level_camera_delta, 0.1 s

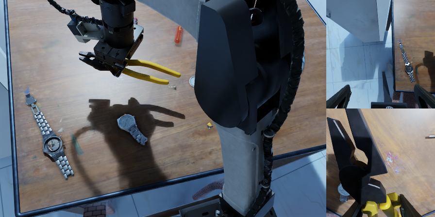R -46 445 338, 1 100 1, 39 -1 92, 52. L -351 241 145, -13 90 42, 95 0 30, 93. Camera 542, 11 89 45, 99 -12 0

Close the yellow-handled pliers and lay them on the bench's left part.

R432498488498561500459
